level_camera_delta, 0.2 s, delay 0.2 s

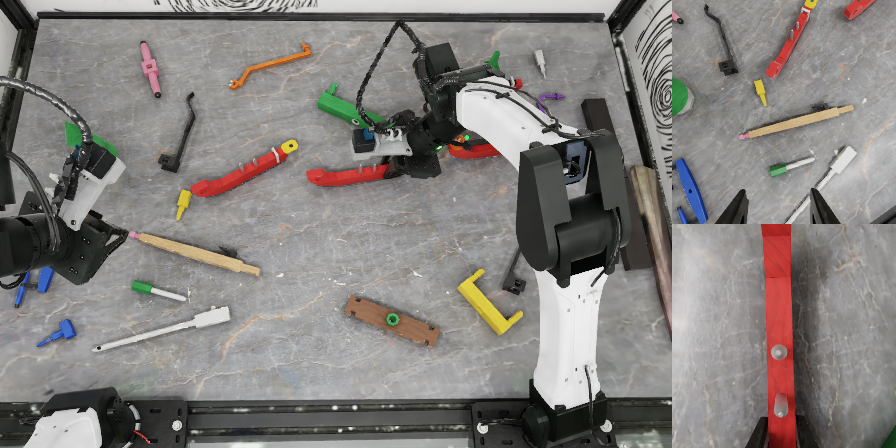R 101 832 420, -48 88 -7, -17 -1 99, 16. L -272 636 237, 28 85 45, 85 0 -53, 37. Camera 853, 2 93 36, 100 -2 0

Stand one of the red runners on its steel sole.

R501501500500500501511 L500500500500500500499
